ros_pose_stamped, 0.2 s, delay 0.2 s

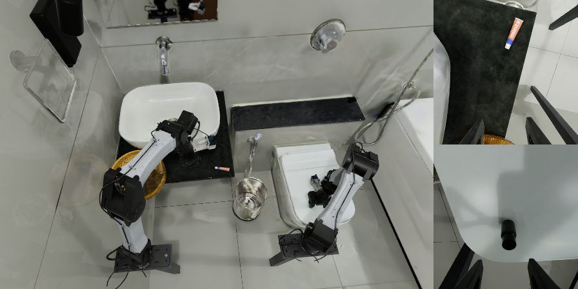R 221 -482 -228, -3 1 -100, -3 -100 -1, 50. L 334 98 140, 8 -22 -97, -97 -25 -2, 45. Camera -116 21 986, 52 -2 -86, -7 -100 -2
right_pose: {position: {x: 0.2214, y: -0.4822, z: -0.2283}, orientation: {x: -1.000, y: 0.017, z: 0.013, w: 0.003}}
right_gripper: {position: 0.0497}
left_pose: {position: {x: 0.3339, y: 0.0984, z: 0.1399}, orientation: {x: 0.785, y: -0.608, z: 0.100, w: 0.065}}
left_gripper: {position: 0.0446}

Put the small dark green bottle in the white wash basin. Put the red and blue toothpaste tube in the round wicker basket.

right_pose: {position: {x: 0.2253, y: -0.4867, z: -0.2243}, orientation: {x: -1.000, y: 0.022, z: 0.008, w: -0.001}}
right_gripper: {position: 0.0504}
left_pose: {position: {x: 0.3393, y: 0.0216, z: 0.0947}, orientation: {x: 0.670, y: -0.732, z: 0.081, w: 0.093}}
left_gripper: {position: 0.0394}
